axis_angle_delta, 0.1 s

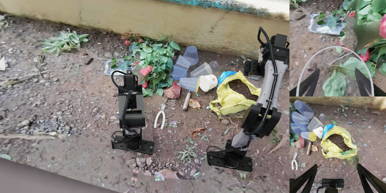R 280 -276 310, 49 0 -87, -1 -100 0, 92. L 302 312 65, 75 20 -63, 26 -97 1, 81. Camera -579 71 1094, 63 11 -77, 18 -98 0

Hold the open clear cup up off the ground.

right position: 0.0 0.0 0.0
left gripper: 7.5
